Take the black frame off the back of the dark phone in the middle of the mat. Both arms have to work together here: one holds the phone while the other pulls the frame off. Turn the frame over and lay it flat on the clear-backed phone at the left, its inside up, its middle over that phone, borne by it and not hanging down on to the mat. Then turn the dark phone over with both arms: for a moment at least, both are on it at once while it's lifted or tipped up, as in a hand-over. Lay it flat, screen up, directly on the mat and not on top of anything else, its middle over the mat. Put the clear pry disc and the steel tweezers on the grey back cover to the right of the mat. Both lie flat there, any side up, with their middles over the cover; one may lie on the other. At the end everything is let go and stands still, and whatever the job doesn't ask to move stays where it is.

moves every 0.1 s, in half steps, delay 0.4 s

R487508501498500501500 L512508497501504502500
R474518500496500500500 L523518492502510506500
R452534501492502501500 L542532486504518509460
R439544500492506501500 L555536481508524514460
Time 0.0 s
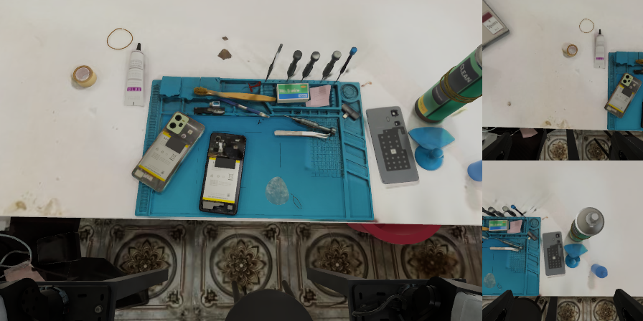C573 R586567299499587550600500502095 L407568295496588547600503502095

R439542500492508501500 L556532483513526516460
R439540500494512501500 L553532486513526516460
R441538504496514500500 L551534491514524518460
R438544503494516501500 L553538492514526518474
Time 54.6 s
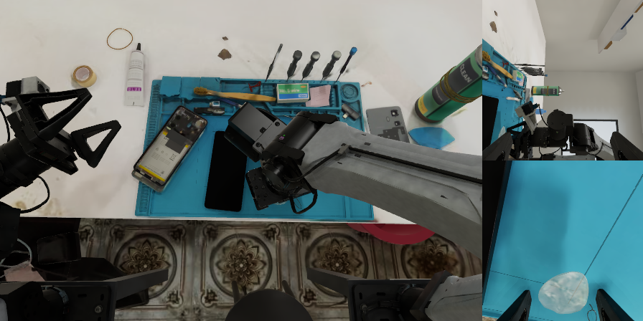C573 R518644280498600499595502533061 L452597300580502559501400502093

R509510496498500494491
R509510496499500494491
R509510496500500496491
R509512496500500496491
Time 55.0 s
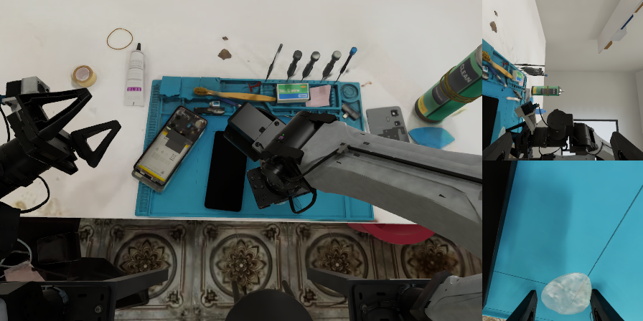C573 R517644280497600498595503533049 L452597300580502559501400502093

R509510496499500494495
R511510495498500494495
R511510495498500494495
R511510495499500494506
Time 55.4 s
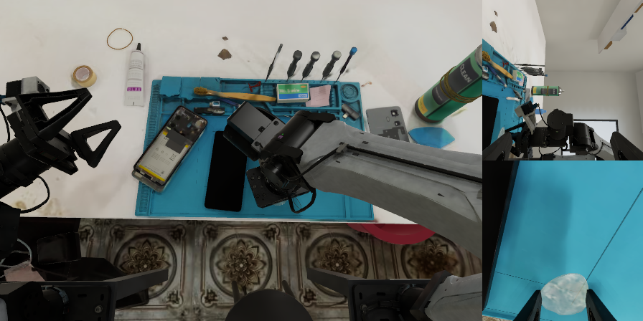C573 R517644280497600498595503533043 L452597300580502559501400502093

R509510496
R509510496
R509512496
R509510496
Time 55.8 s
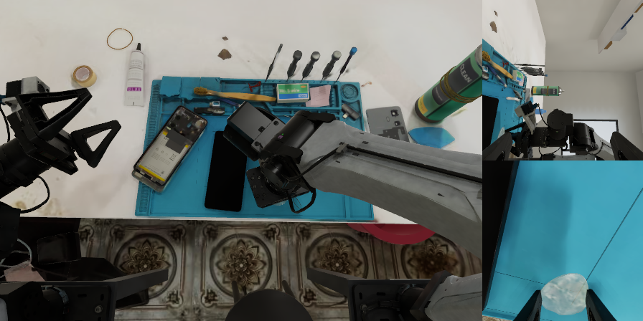C573 R517644280497600498595503533043 L452597300580502559501400502093

R509510496
R509510496
R509510496
R509510496
R509510496
R509510496
R509510496
R509498496
R509486496
R512452497
R514420496
R535402505502500499500
R553394516507500506500
R577410521508500508500
R587432519507498506500
R591458509503494501500
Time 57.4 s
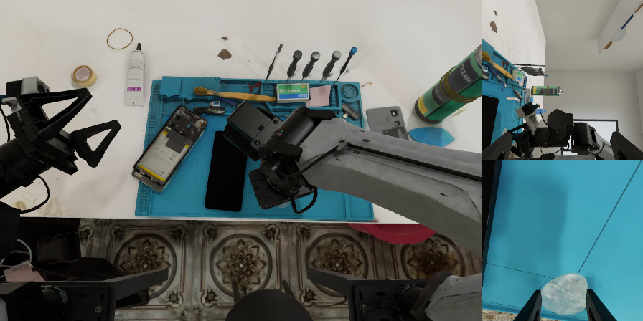C573 R519642279502600495595500533043 L452597300580502559501400502094

R566470502502492499500
R562468508505490502500
R566466513507490506500
R581464517507494506500
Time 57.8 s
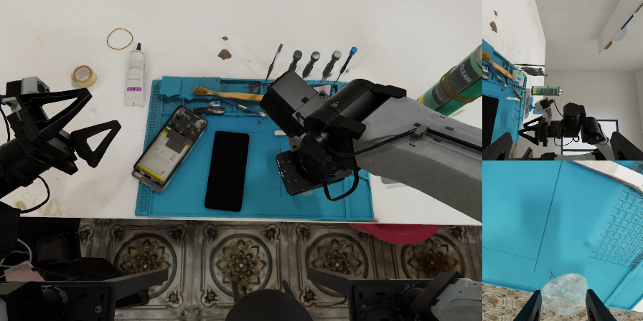C573 R531633283499600497596502529043 L452597300580502559501400502094

R563464514509494505500
R558468512509490505500
R564472512506490504500
R578474514506492504500
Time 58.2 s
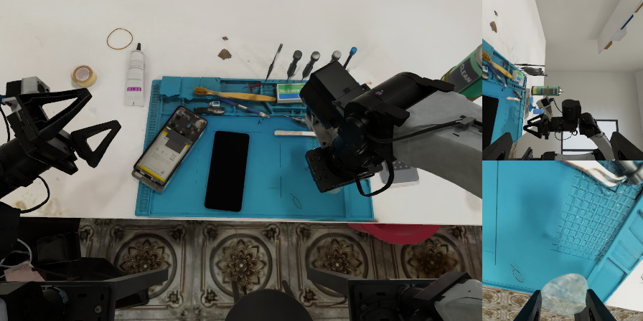C573 R543633284501600495596501530043 L452597300580502559501400502094

R560472513509492505500
R557474510509490505500
R563474514511490504500
R576476520511492504500
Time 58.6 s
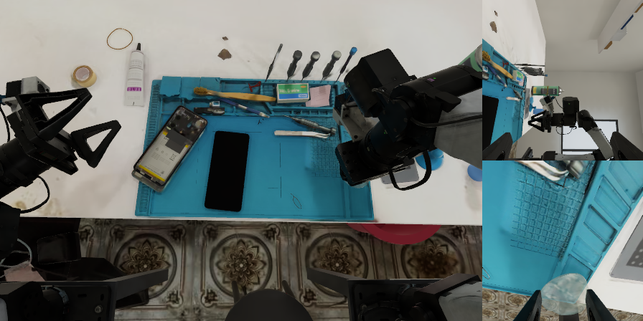C573 R555633287500600495596502529043 L452597300580502559501400502094

R560476518510492502500
R554486518510488502500
R553494521510488502500
R545498520510492502500
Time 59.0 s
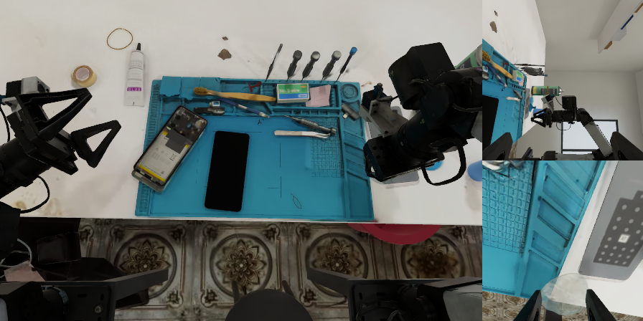C573 R567633288499600494596503529043 L452597300580502559501400502094

R529512518510494502500
R511518515512492502500
R503518516512494502500
R500514520512494502500
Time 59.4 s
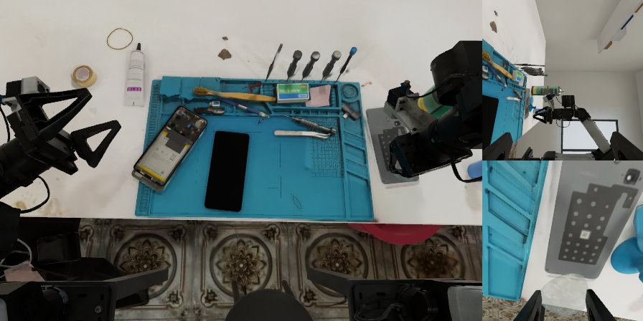C573 R577634290499600494596503529043 L452597300580502559501400502094

R500506524513498501500
R500504524513498501500
R500496520512500502500
R500494515509500501500
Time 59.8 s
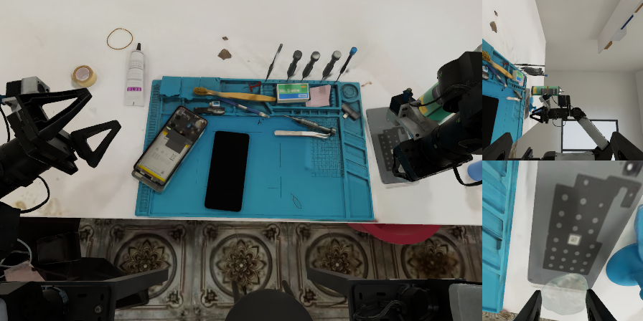C573 R580640290499600494595503532043 L452597300580502559501400502094

R498496512507500501500
R499496509507500501500
R498494505
R498492505505500502500
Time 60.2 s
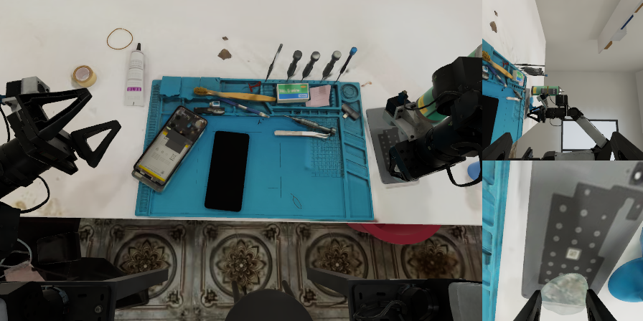C573 R580643291499600496594502533043 L452597300580502559501400502094

R498492505
R497492503
R497492503
R497492503
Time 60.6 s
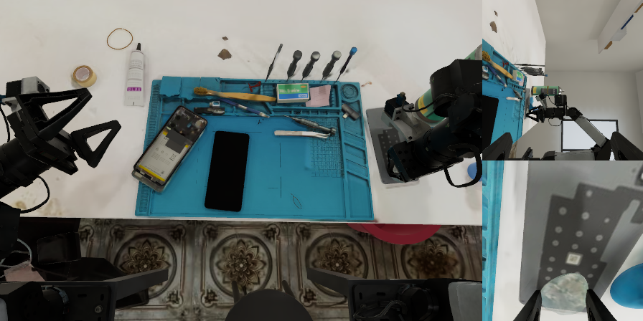C573 R580644291499600496594502533043 L452597300580502559501400502094

R497492503
R497492503
R499492503
R499492503
R498492505
R498492505
R498492505
R498492505
R498492505
R500494504
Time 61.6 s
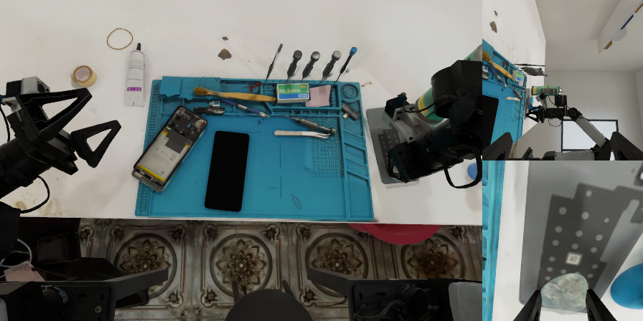C573 R580644291498600497594503533043 L452597300580502559501400502094

R499494503
R499496503
hold
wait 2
R501498502500500500514
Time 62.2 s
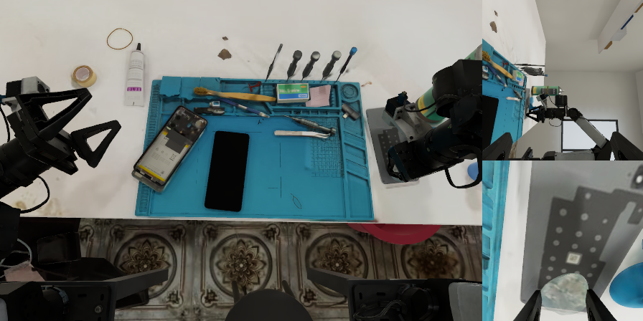C573 R580644291498600498594503533043 L452597300580502559501400502094

R501498502500500500511
R501498502500500500506
hold
hold
hold
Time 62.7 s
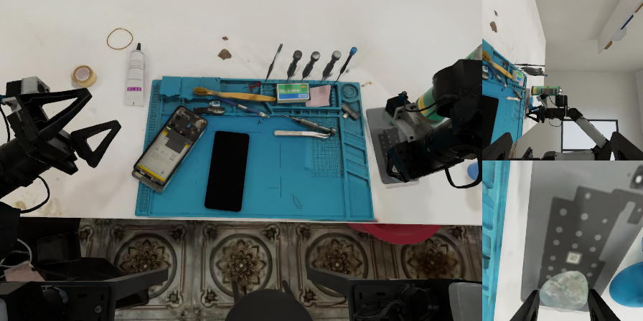C573 R580644291498600498594503533047 L452597300580502559501400502094

R502492504
R500486504
R501460506502500499500
R501440506504500498500
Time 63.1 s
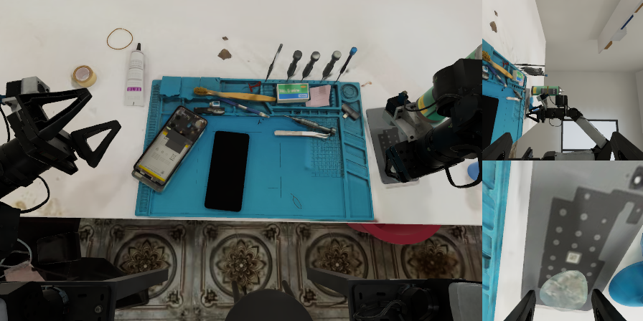C573 R580643291498600498594503533054 L452597300580502559501400502094

R488428507504492498500
R476432504500484500500
R455462502496470500500
R435488502491456499500
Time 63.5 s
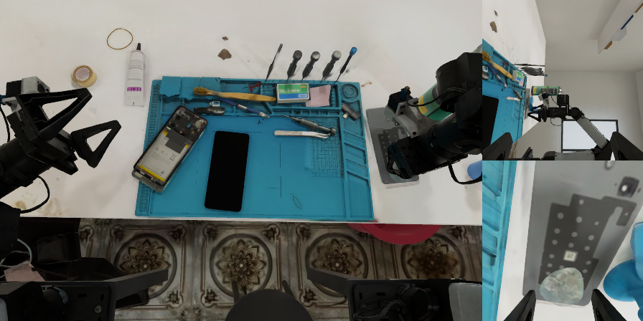C573 R580641292498600498594502533054 L452597300580502559501400502094

R426506506490448498500
R425514513492446497500
R427520518492446497500
R428520520495446498500
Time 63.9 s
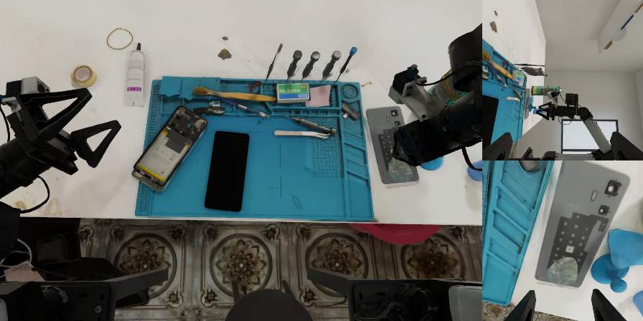C573 R576629296498600503591500541054 L452597300580502559501400502094

R427518523495444498500
R427518523497444497500
R425518524497444497500
R426520521495444498500
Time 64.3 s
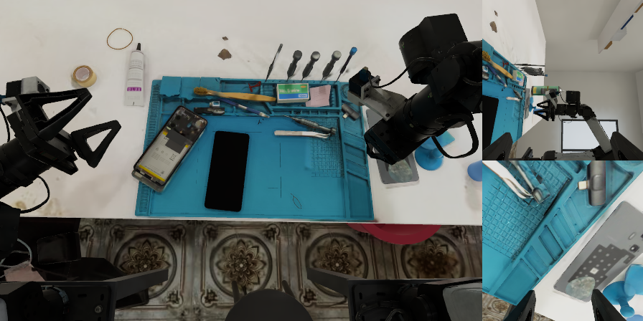C573 R564630299498600500576501564054 L452597300580502559501400502094

R426520521495444498500
R432522519494444496500
R451520508494458496500
R459520505494464496500
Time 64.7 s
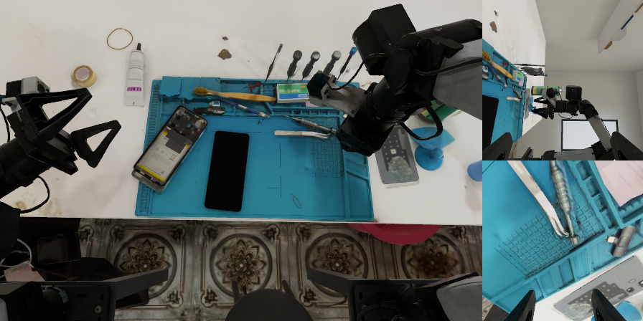C573 R552630304498600500555501583054 L452597300580502559501400502094

R466520502494468496500
R463520505494468496500
R467522503494470496500
R480522498494480496500
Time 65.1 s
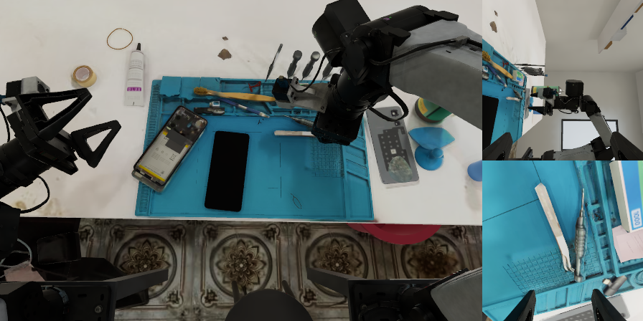C573 R541631308499600500533501594054 L452597300580502559501400502094

R483522496494482496495
R485520496494484496495
R480520500494484496491
R480522498494484496491
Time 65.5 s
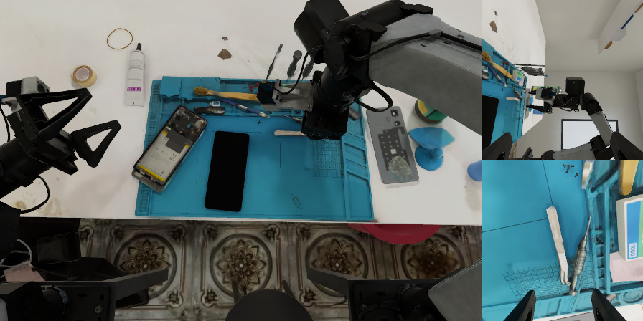C573 R536631310499600500520500598054 L452597300580502559501400502094

R480522498493484494491
R485522496493486494491
R491522493493488494491
R495520493494492496493
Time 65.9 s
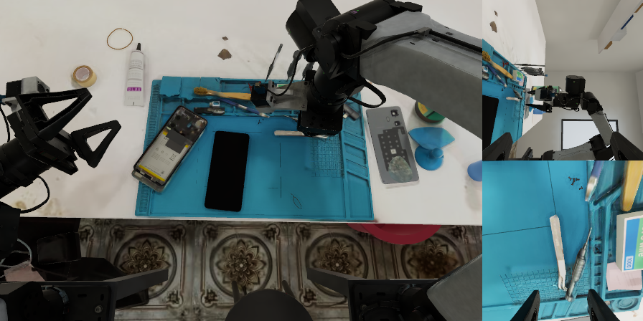C573 R533632311499600500513500599044 L452597300580502559501400502094

R497520493494494496500
R497520493494496496500
R497522493494496496500
R497522493494496496500
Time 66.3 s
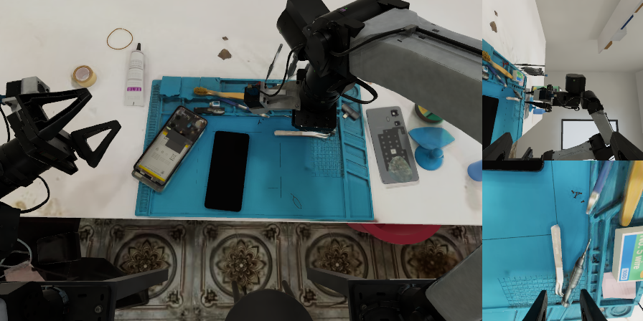C573 R531632312499600499507501600031 L452597300580502559501400502094

R497522493494496496500
R498518494494496496500
R500510496
hold
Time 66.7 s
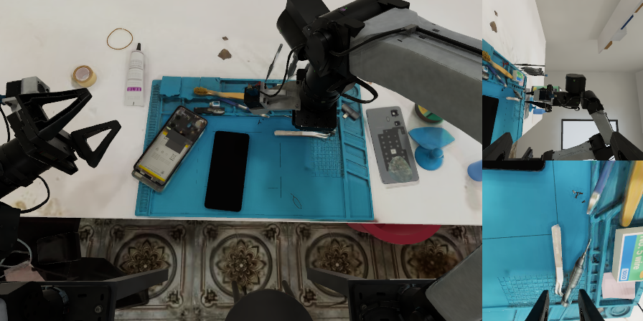C573 R531632312499600499506501600029 L452597300580502559501400502094

hold
hold
R498504501
R494512502503500501500
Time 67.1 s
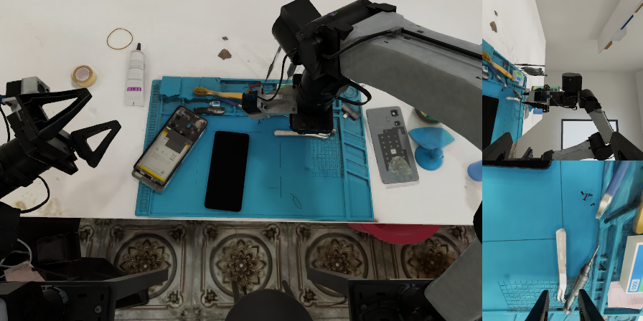C573 R531635311501600496505504600029 L452597300580502559501400502094

R488526503
R485538505
R490538502
R497542499500502500500
R501538497
R501534497
R503534497
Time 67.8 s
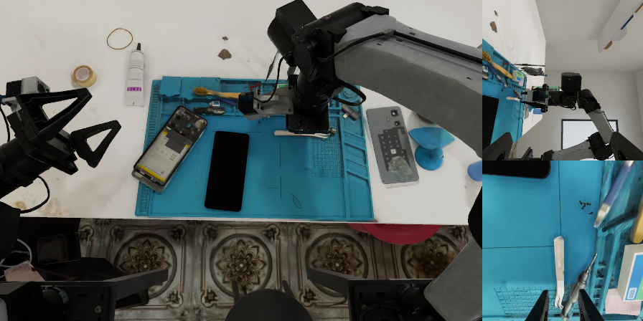C573 R529636312500600498503502600029 L452597300580502559501400502094

R504532494
R505532491497502499500
R505528491
R507526491
